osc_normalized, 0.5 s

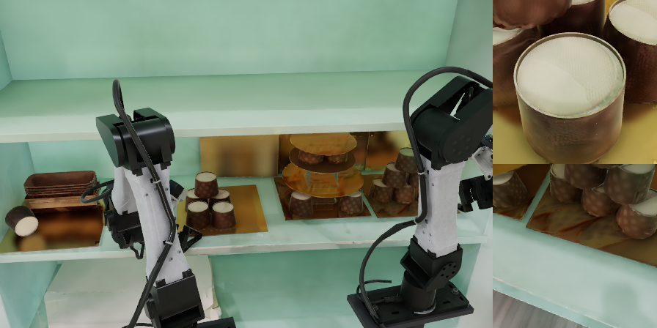R 142 -411 141, 77 14 -62, 17 -98 -1, 91. L 348 179 12, 49 -75 -45, -84 -55 0, 92. Camera -571 253 680, 85 -21 -48, -24 -97 0

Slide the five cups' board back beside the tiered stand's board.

[0.000, 0.000, 0.000, 0.000, 0.000, 0.000, -1.00, 0.075, -0.060, 0.004, -0.012, -0.012, -0.044, -1.00]
